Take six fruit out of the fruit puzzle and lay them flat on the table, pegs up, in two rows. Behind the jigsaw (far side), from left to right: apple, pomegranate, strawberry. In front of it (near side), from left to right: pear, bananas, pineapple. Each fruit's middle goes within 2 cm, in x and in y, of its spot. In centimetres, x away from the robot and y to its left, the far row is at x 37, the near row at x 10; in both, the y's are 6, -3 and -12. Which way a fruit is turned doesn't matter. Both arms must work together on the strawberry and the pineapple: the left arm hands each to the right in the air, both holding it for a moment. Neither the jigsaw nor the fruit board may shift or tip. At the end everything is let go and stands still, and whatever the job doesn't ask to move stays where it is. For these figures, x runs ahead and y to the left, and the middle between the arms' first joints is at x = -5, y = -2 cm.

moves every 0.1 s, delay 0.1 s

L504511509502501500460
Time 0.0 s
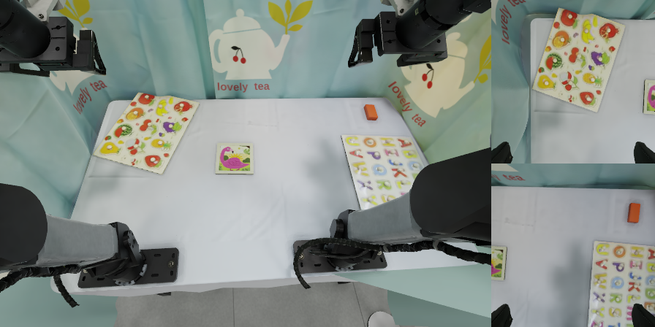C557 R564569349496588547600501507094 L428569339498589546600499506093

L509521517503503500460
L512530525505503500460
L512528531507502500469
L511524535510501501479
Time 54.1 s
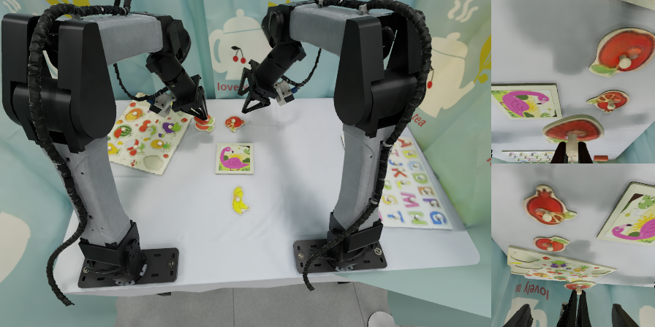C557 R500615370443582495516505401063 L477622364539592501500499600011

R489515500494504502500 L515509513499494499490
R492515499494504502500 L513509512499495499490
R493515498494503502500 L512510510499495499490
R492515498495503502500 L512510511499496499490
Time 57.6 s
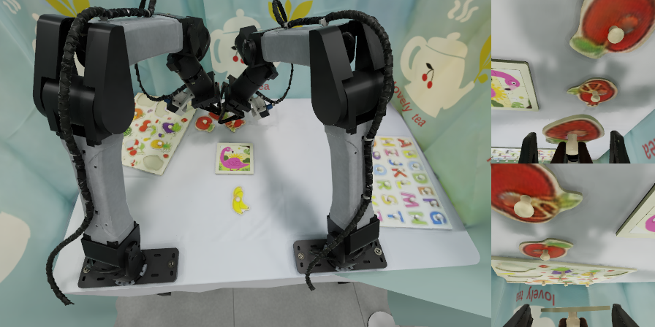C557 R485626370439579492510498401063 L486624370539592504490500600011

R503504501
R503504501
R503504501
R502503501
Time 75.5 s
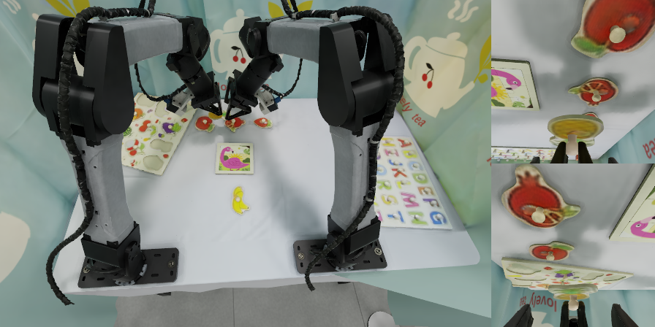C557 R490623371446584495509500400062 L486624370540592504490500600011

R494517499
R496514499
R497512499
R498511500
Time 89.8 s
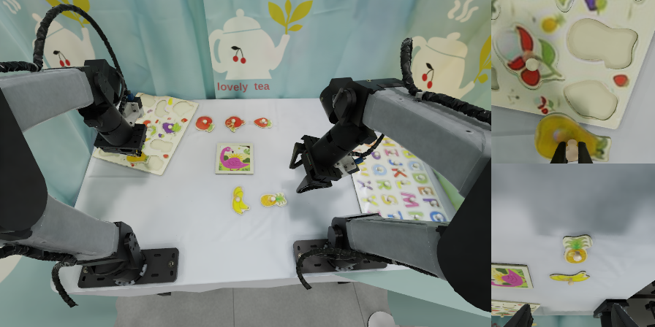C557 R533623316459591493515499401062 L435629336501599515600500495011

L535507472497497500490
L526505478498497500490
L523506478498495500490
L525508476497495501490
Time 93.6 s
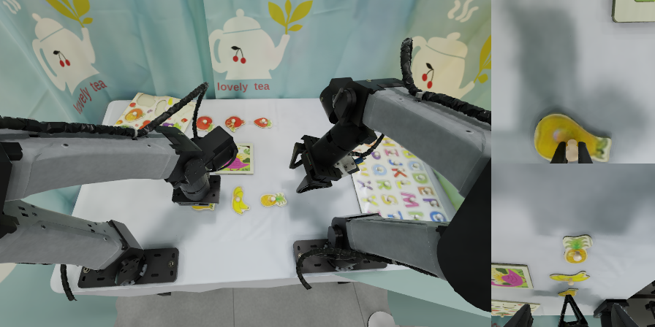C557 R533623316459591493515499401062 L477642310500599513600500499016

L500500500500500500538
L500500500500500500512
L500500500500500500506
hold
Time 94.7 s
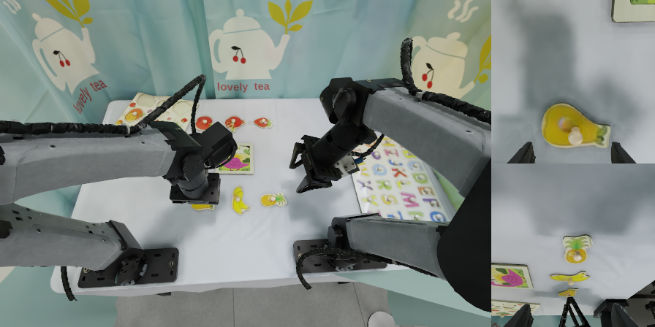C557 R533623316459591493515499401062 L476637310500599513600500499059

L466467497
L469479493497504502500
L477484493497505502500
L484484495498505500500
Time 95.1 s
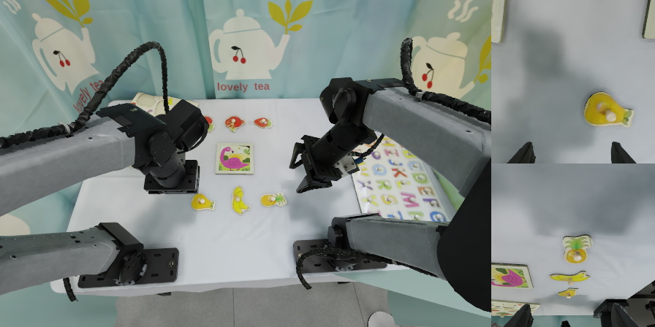C557 R533623316459591493515499401062 L465628311499599514600501502059

L492486498499504498500
L494486500500504497500
L496487501500503497500
L496487501501503497500
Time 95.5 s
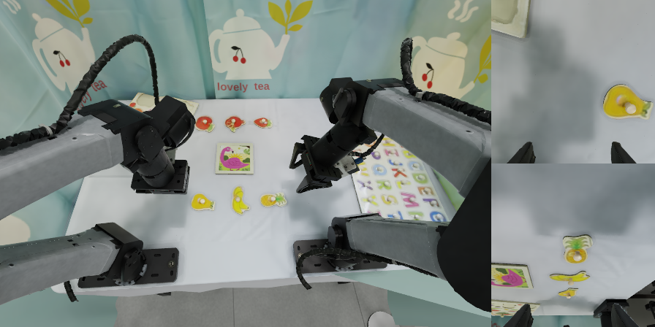C557 R533623316459591493515499401062 L460626310497599512600503500059

L497487501501503496500
L497487501501502496500
L497488501501502496500
L500489502501502496500
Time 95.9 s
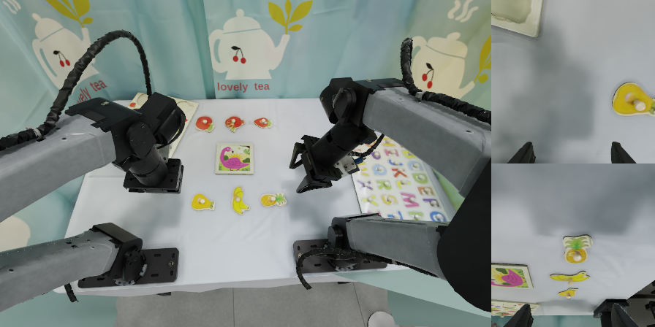C557 R533623316459591493515499401062 L457625310497599512600503500059

L503489502502502496500
L505490502502502496500
L505490503502502496500
L506490503502501496500
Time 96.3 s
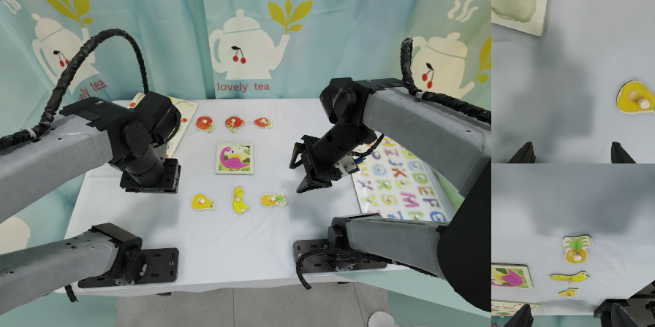C557 R533623316459591493515499401062 L456625309497599512600503499059

L506490503502501496500
L505492503502501497500
L503495501
hold
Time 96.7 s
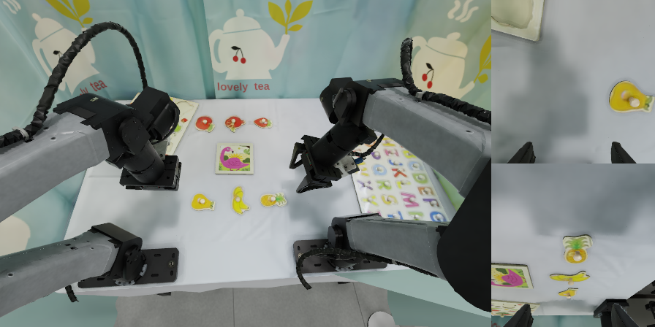C557 R533623316459591493515499401062 L458623310500599514600501498059

hold
hold
hold
hold
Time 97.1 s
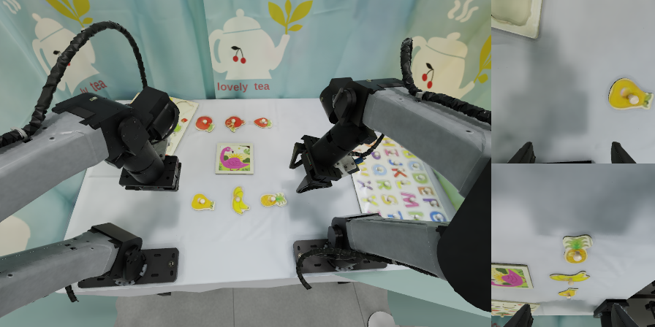C557 R533623316459591493515499401062 L458623310500599513600500498059

hold
hold
hold
hold
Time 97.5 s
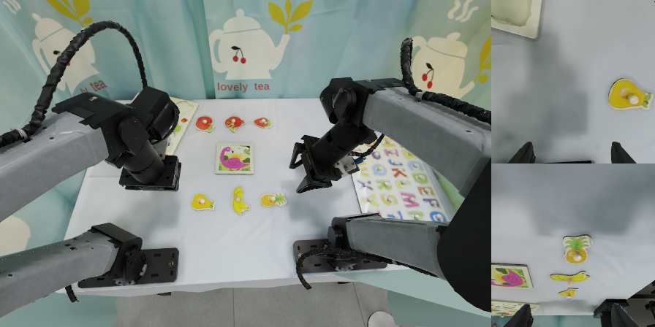C557 R533623316459591493515499401062 L458623310500599513600500498059

hold
hold
hold
hold
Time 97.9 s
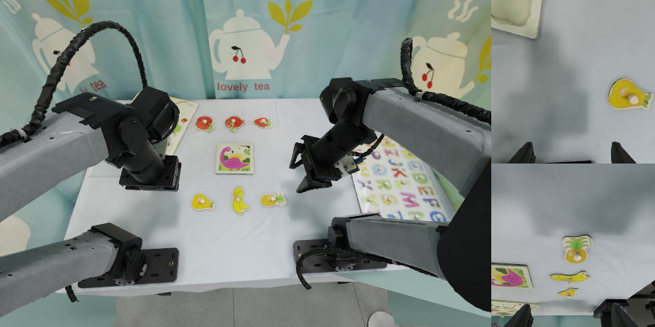C557 R533623316459591493515499401062 L458623310500599513600500498059

hold
hold
hold
hold
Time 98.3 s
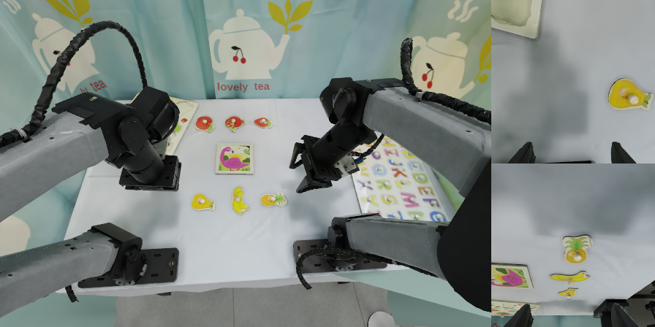C557 R533623316459591493515499401062 L458623310500599513600500498059

done
